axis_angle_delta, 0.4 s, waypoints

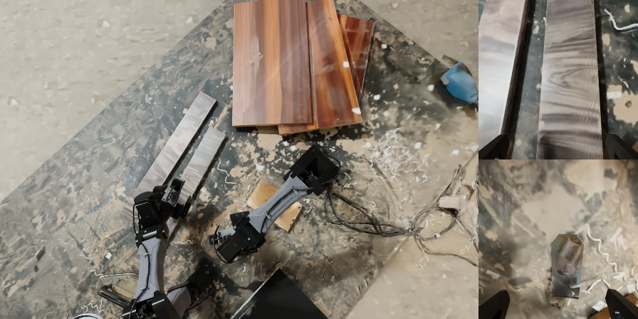R 7 43 62, 0 13 -99, 82 -56 -7, 91. L 277 102 62, 27 -58 -77, -95 -31 -11, 91. Camera 61 -2 1062, 14 -14 -98, -72 -69 0

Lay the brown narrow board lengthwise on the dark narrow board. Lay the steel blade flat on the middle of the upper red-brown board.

right position: 0.0 -1.2 -5.7; rotation: -1.00 0.06 -0.05 9.9; gripper: 6.2
left position: -1.7 0.8 -6.1; rotation: 0.41 0.91 -0.02 11.3; gripper: 9.2
